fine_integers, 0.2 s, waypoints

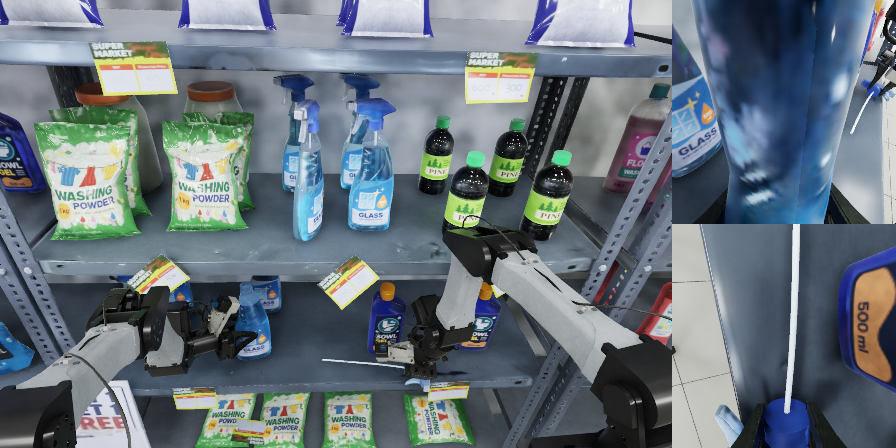R 427 -217 25, 34 19 -92, 94 -15 32, 29. L 516 180 97, 45 -87 -21, -88 -47 3, 55. Camera -200 58 873, 83 -10 -55, -10 -99 3
42726,-21658,2530,22416,19820,5948,2939,51613,18007,9708,17545,-10257,13839,5490

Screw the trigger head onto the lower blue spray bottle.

42748,-21643,2544,22399,19818,5959,0,51860,17769,9788,17597,-10251,13936,5560
